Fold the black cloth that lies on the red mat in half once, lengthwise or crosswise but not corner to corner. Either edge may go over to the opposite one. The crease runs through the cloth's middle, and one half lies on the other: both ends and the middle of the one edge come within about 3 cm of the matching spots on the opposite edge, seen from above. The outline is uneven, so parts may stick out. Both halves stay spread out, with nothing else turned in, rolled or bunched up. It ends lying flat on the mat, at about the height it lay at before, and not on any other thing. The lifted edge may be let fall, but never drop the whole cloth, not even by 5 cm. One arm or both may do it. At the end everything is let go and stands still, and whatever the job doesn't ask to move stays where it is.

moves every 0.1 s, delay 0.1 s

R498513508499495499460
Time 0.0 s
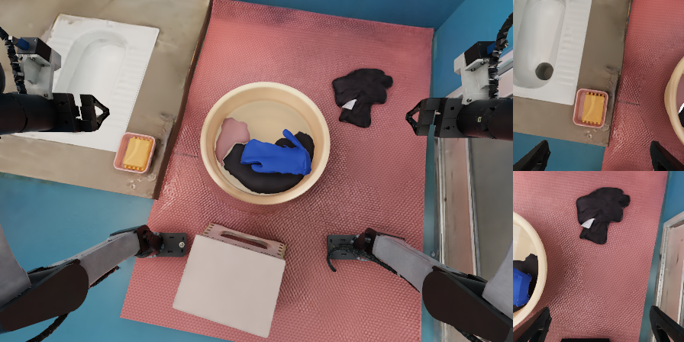C576 R586611308506588547600494498093 L410609308501591542600500498093

R496525516497490497460
R495532521496486497467
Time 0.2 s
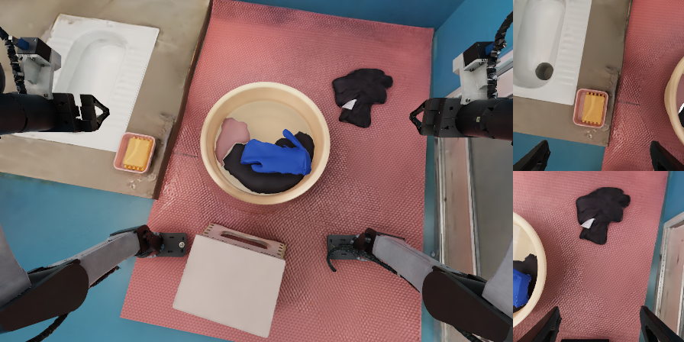C576 R586614308505588547600494499065 L410609308501591542600500498093

R494534525497483496488
R493534528498481495494
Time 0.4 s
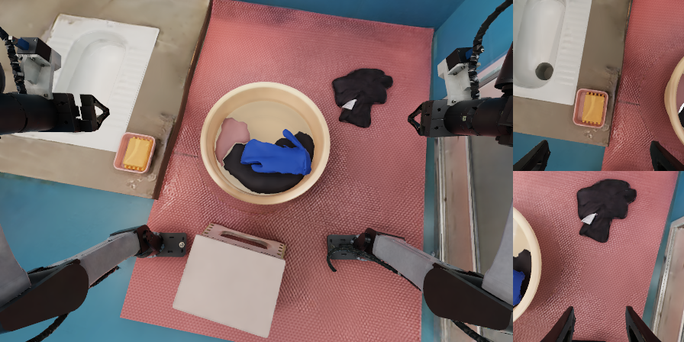C576 R586620311504590543600493505046 L410609308501591542600500498093

R492529525499481496500
R491529526499480496500
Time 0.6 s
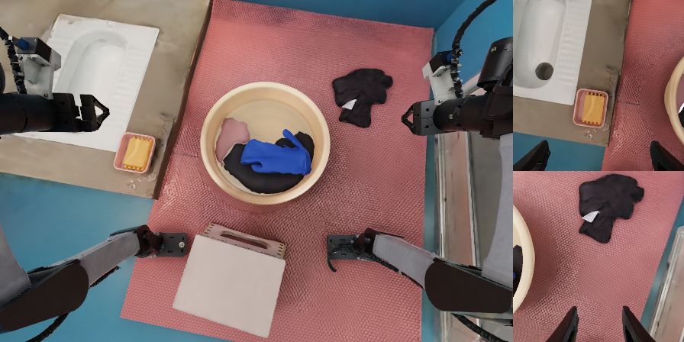C576 R585626314503591541599491513043 L410609308501591542600500498093

R491531527499479496500
R490528523498480497500
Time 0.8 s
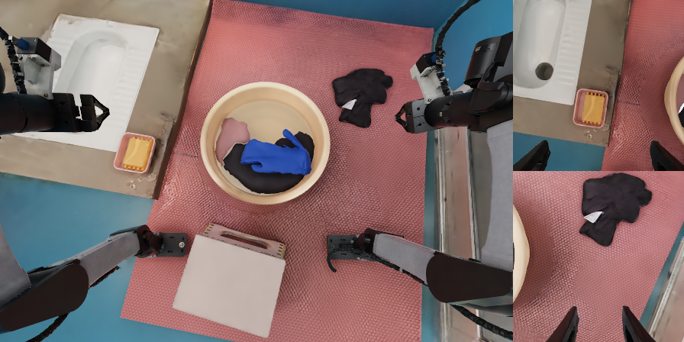C576 R585631317502592539597489521043 L410609308501591542600500498093

R490531523497479497500
R490532523497478497500
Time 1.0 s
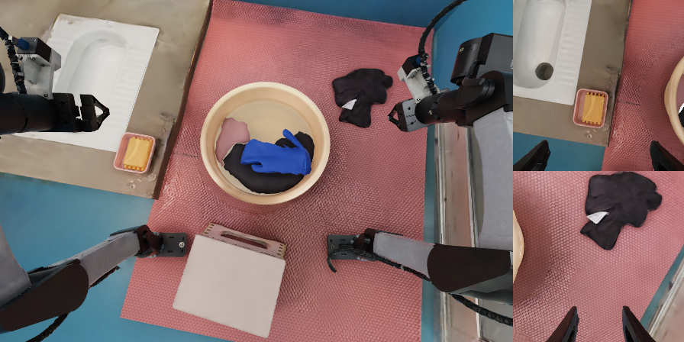C576 R584636320500593537595488530043 L410609308501591542600500498093

R490527518498481498500
R489530518497479498500
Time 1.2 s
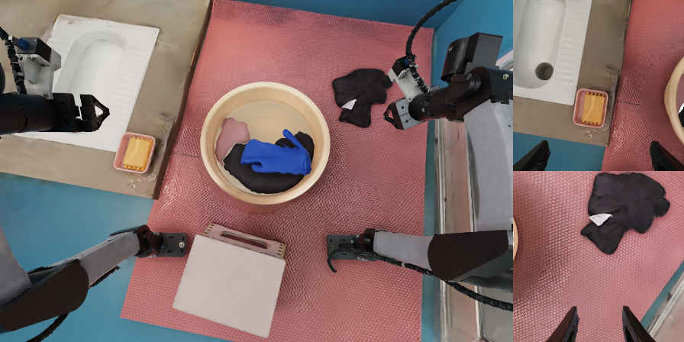C576 R584642323499594535591486538043 L410609308501591542600500498093

R489532518497477497500
R489526515497481498500
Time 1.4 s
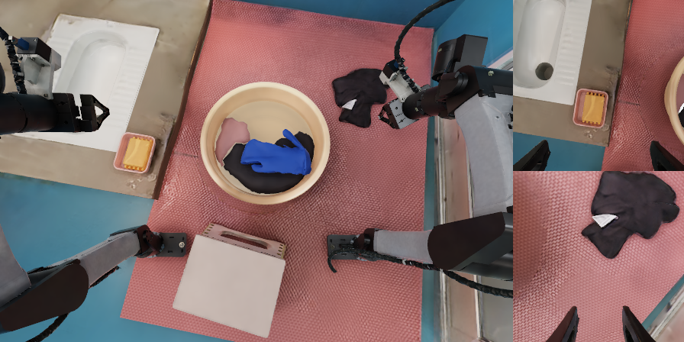C576 R584646325498594533587486546043 L410609308501591542600500498093

R489530514496479498500
R490531515495477497500
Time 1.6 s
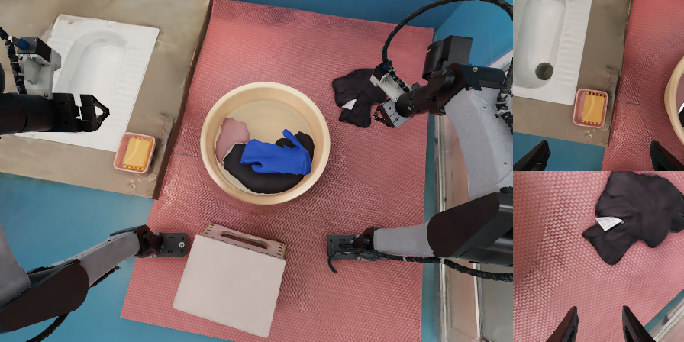C576 R583651328497595531583485554043 L410609308501591542600500498093

R489536516494474496500
R489538517493473496500
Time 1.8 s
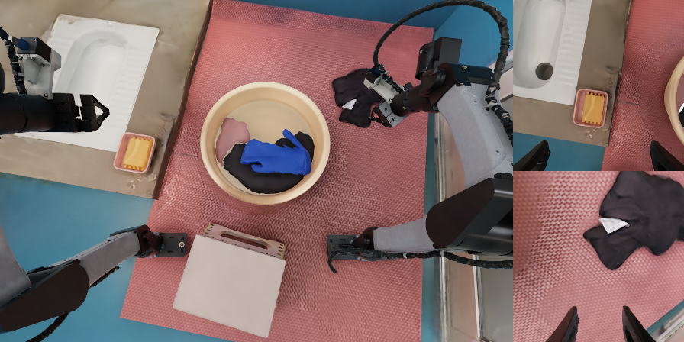C576 R582657329496596528577485562043 L410609308501591542600500498093

R490533518495472496500
R493527518496473495500
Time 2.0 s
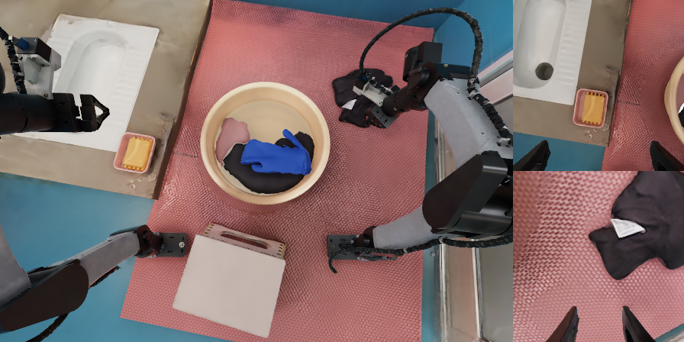C576 R581664331494597522568488572043 L410609308501591542600500498093

R494516513498479496500
R495515509497481496500
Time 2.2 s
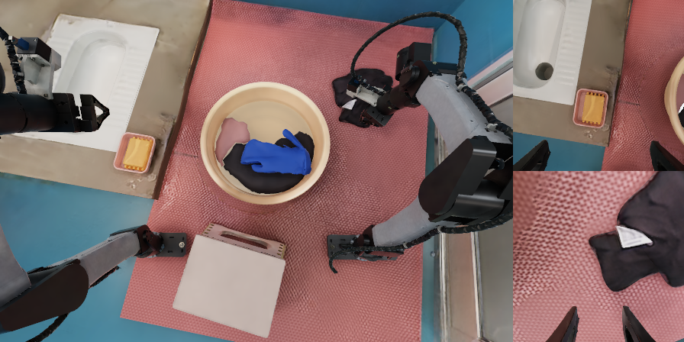C576 R581669333494598520559488580043 L410609308501591542600500498093

R496514506497482497500
R496515506496482497500
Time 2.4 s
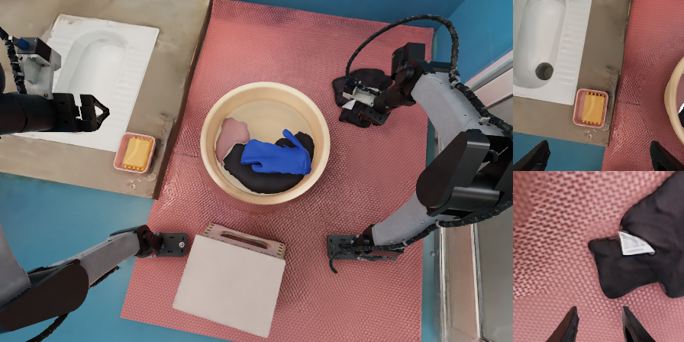C576 R581671335494598519552487584043 L410609308501591542600500498093

R496513503496486497500
R495511502496487498500
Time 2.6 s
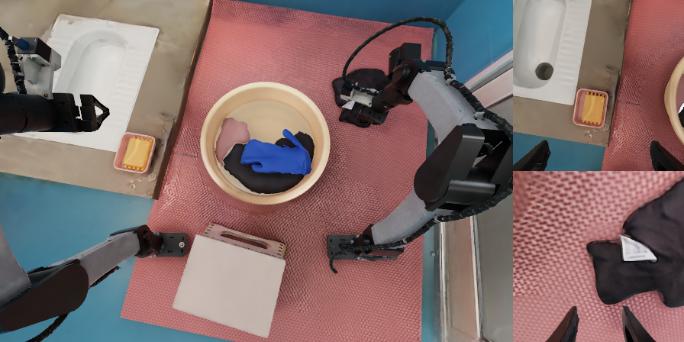C576 R581674335494598517546487588043 L410609308501591542600500498093

R495508501496488498500
R496508502496489498500
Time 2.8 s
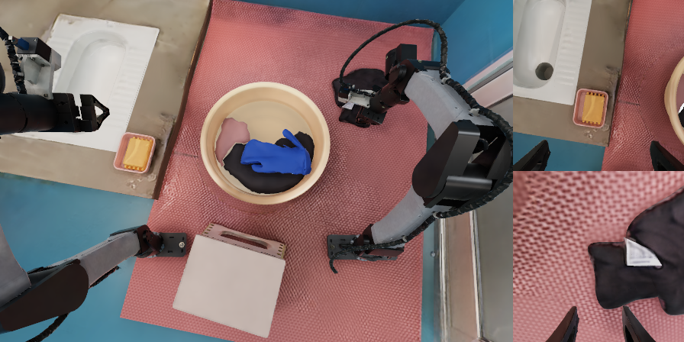C576 R581676336495599516541488590043 L410609308501591542600500498093

R496509500496489498500
R496510499495490498500
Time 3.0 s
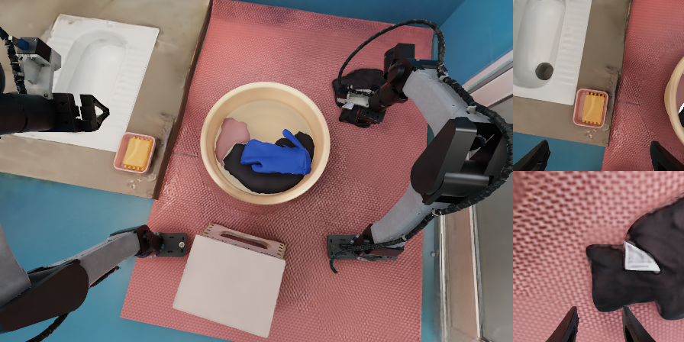C576 R581677337495599515537488592043 L410609308501591542600500498093

R496510499495490498500
R496508499495492499500
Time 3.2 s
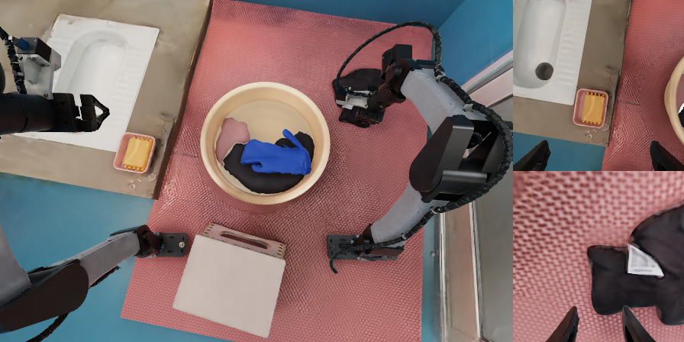C576 R581678337496599514533488594043 L410609308501591542600500498093

R496505497496494499500
R496502496496495500500
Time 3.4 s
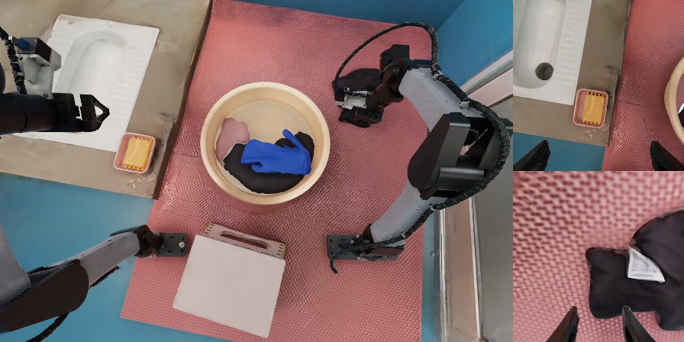C576 R582679337496599513531489595043 L410609308501591542600500498093

R496501496497496500500
R495501496497497500500
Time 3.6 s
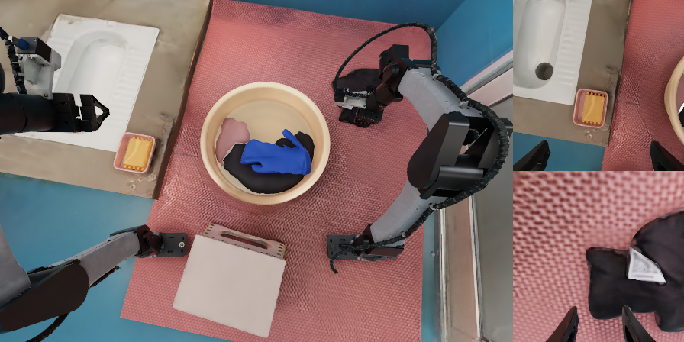C576 R582680337496599513529488595043 L410609308501591542600500498093

R495501495496497501500
R496501495497498501500
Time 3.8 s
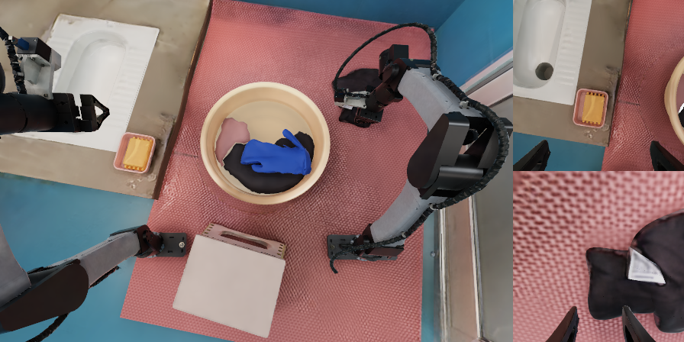C576 R581680337496599513528489595043 L410609308501591542600500498093

R498501495497499501500
R498501495
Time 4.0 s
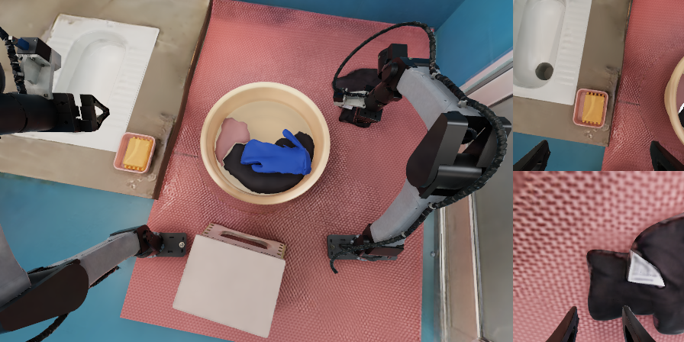C576 R581679337496599512527489596043 L410609308501591542600500498093

R498501496
R499501498
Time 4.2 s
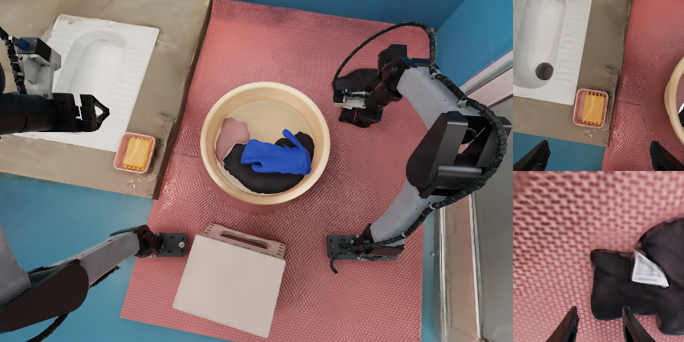C576 R581680336496599511527491596043 L410609308501591542600500498093

hold
hold
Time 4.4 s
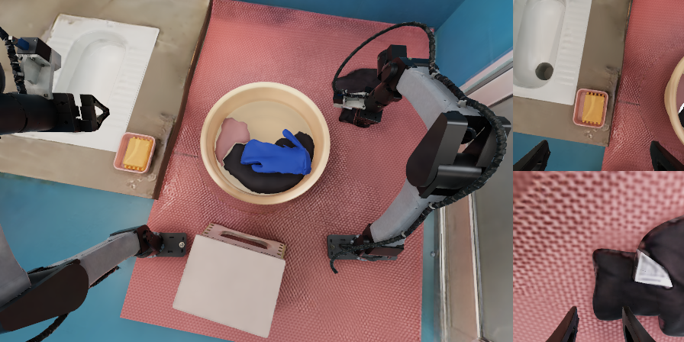C576 R581680336496599510527491596043 L410609308501591542600500498093

hold
R499502502
R499505503
R499508505
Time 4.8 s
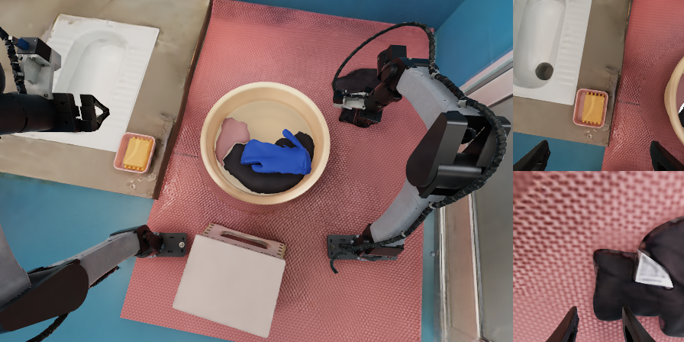C576 R581680336496599510527492596043 L410609308501591542600500498093

R498508506
R498507508
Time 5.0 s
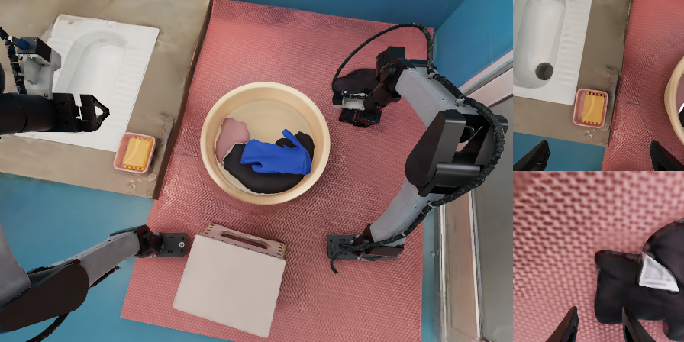C576 R581682335495600508527493596043 L410609308501591542600500498093

R499506508
R499507508
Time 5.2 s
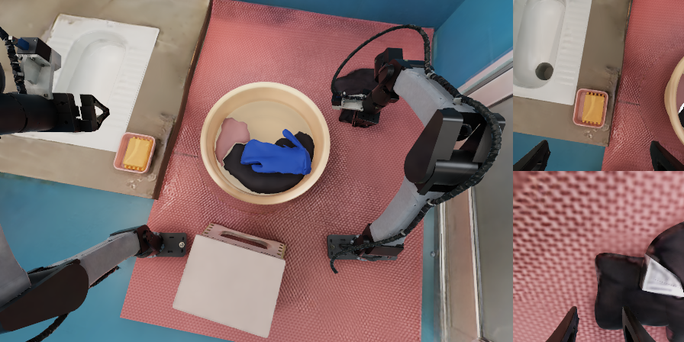C576 R581683336495600508527494596043 L410609308501591542600500498093

R500508507
R499510505
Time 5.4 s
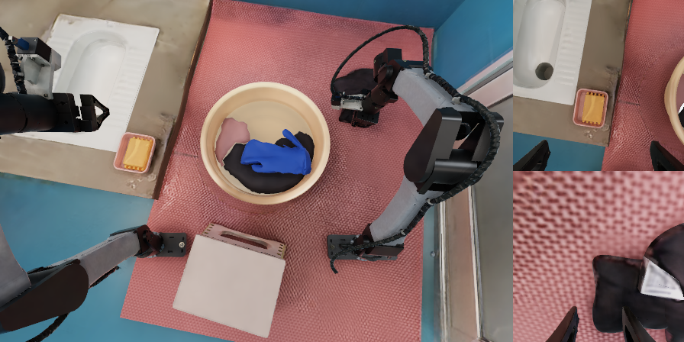C576 R581684336495600508527493596043 L410609308501591542600500498093

R499509503
R499511501
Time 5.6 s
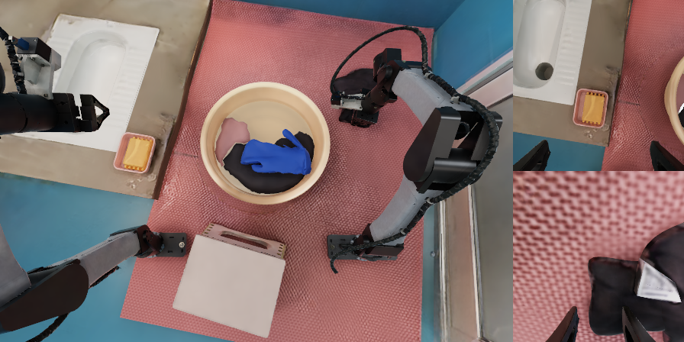C576 R581684337496599510527492596043 L410609308501591542600500498093

R499513499
R499515499
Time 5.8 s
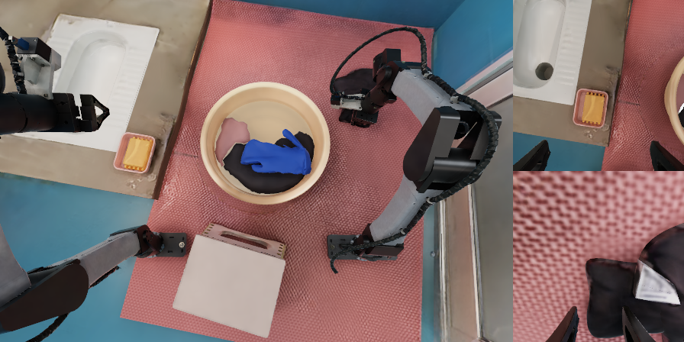C576 R581685338496599510527491596043 L410609308501591542600500498093

R499515499
R499513500
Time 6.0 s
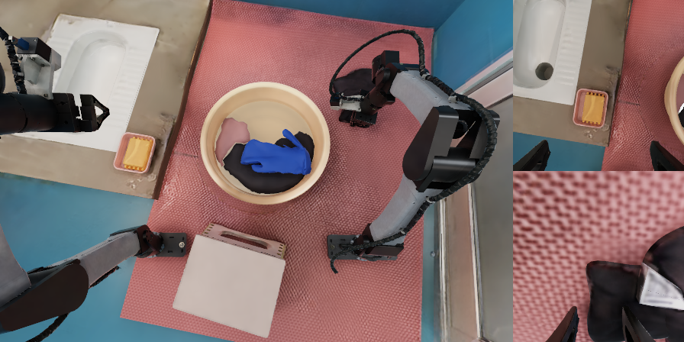C576 R581686338496599510527492596043 L410609308501591542600500498093

R499515499
R499517499
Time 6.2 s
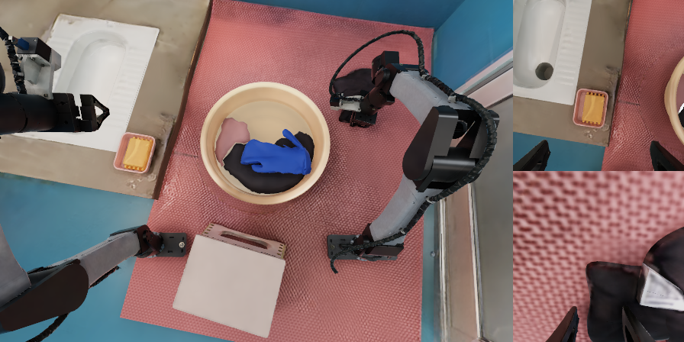C576 R581687338496599510527491596043 L410609308501591542600500498093

R500500500
R500500500
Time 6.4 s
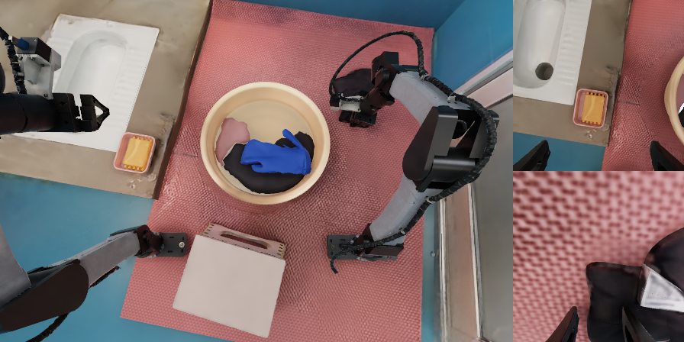C576 R581687338496599510527491596043 L410609308501591542600500498093

hold
hold
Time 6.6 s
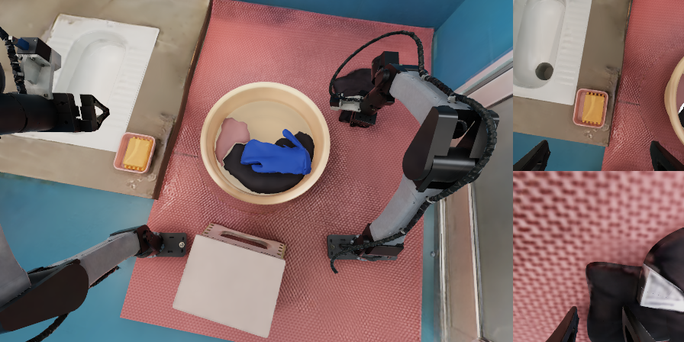C576 R581687338496599510527491596043 L410609308501591542600500498093

hold
R500502500500500500460
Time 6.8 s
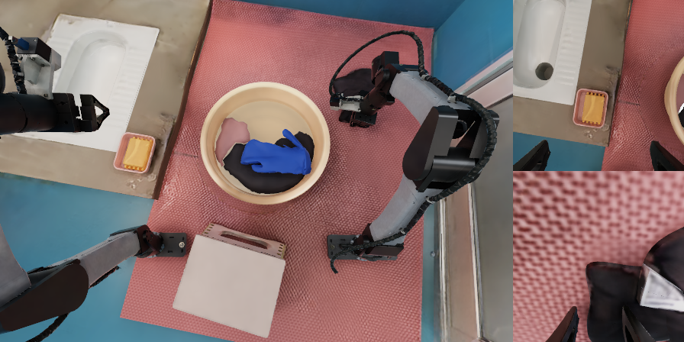C576 R581687338496599510527491596043 L410609308501591542600500498093

R500502500500500500460
R500504497499500500478
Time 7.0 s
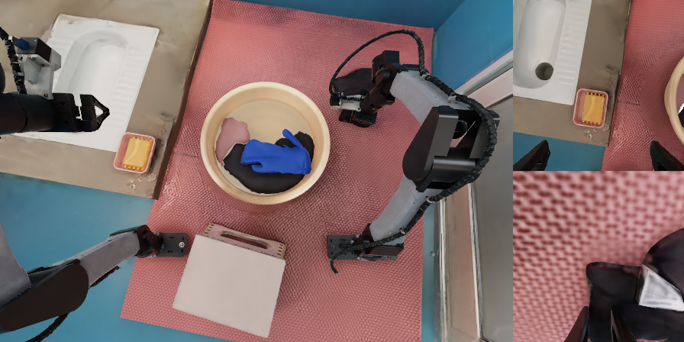C576 R580687338495599510527491596015 L410609308501591542600500498093

R501503500500500499492
R501502500501500499492
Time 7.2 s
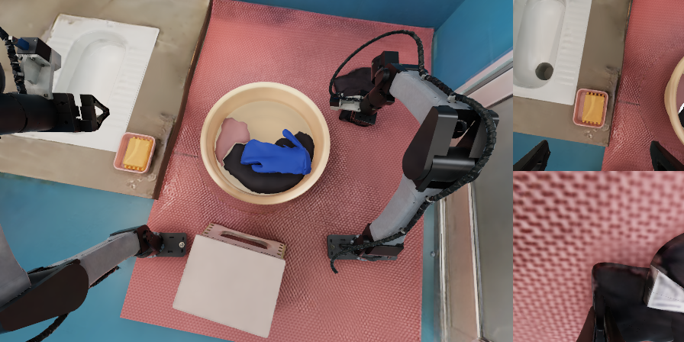C576 R580687338495599510527492596009 L410609308501591542600500498093

R501502500501500499492
hold
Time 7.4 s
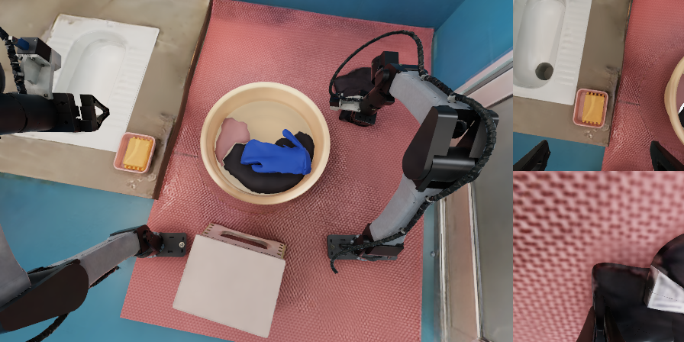C576 R580687338495599510527492596009 L410609308501591542600500498093

hold
hold
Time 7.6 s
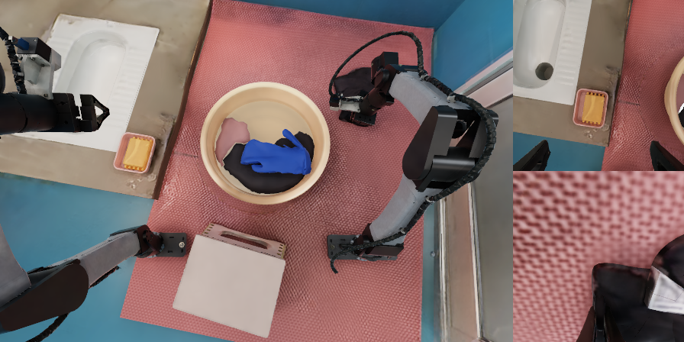C576 R580687338495599510527492596009 L410609308501591542600500498093

hold
R500500500500500500492
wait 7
R503483504504502505492
R505466507509503511492
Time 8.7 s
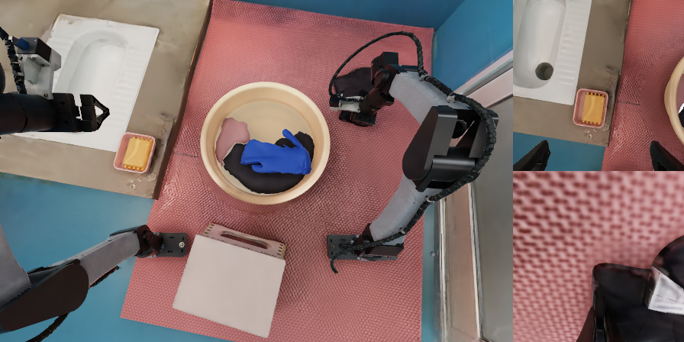C576 R580687338495599510526492596009 L410609308501591542600500498093

R509452515513506515492
R514439522517509517492
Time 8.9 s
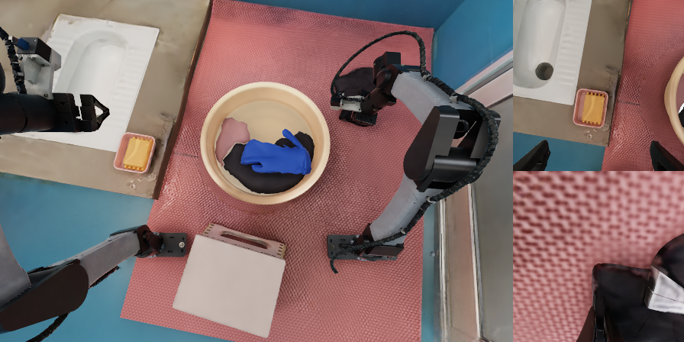C576 R580686338490599512528492596009 L410609308501591542600500498093

R519436530519513515492
R521438534519516513492
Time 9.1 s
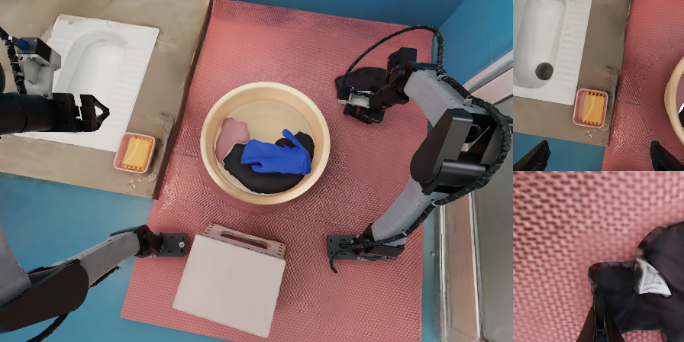C576 R583680341483597519533488594009 L410609308501591542600500498093

R522447537517519510492
R523453539516521508492
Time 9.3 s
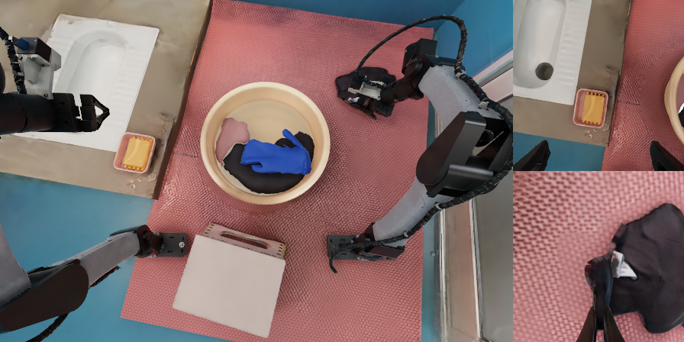C576 R586674346479594527541484590009 L410609308501591542600500498093

R516462531513515506492
R517469534513517504492
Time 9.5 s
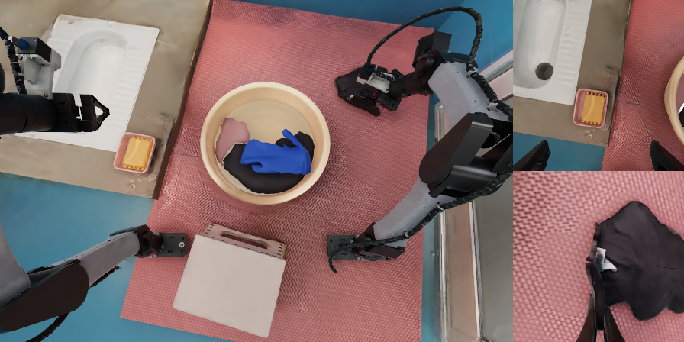C576 R589670351480592533550480584009 L410609308501591542600500498093

R520476537512519502492
R526481544512522499492
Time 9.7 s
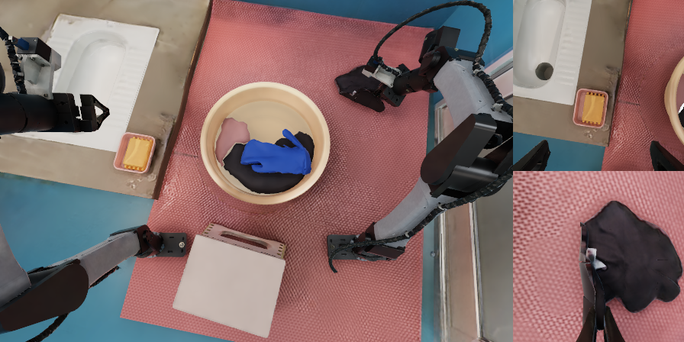C576 R591668354481591538556478580009 L410609308501591542600500498093

R532487549511525496492
R535496548509526493492
